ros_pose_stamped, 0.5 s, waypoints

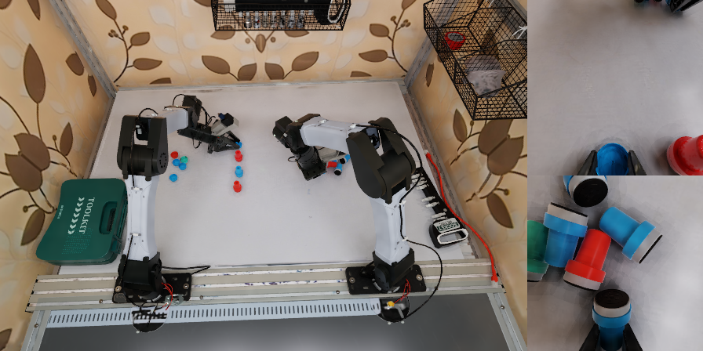R 335 -163 14, 12 -36 -92, -96 -27 -2, 17. L 461 92 13, -3 -87 -49, -100 3 1, 24. Camera -174 10 831, 52 -1 -85, -3 -100 -1
right_pose: {position: {x: 0.3349, y: -0.1627, z: 0.0144}, orientation: {x: 0.781, y: -0.594, z: 0.162, w: 0.107}}
right_gripper: {position: 0.0170}
left_pose: {position: {x: 0.4607, y: 0.0924, z: 0.0131}, orientation: {x: 0.603, y: -0.617, z: 0.351, w: 0.364}}
left_gripper: {position: 0.0245}

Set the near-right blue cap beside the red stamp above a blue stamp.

right_pose: {position: {x: 0.3286, y: -0.1646, z: 0.0194}, orientation: {x: 0.783, y: -0.592, z: 0.149, w: 0.116}}
right_gripper: {position: 0.0332}
left_pose: {position: {x: 0.4611, y: 0.0915, z: 0.0052}, orientation: {x: 0.603, y: -0.618, z: 0.347, w: 0.366}}
left_gripper: {position: 0.0191}
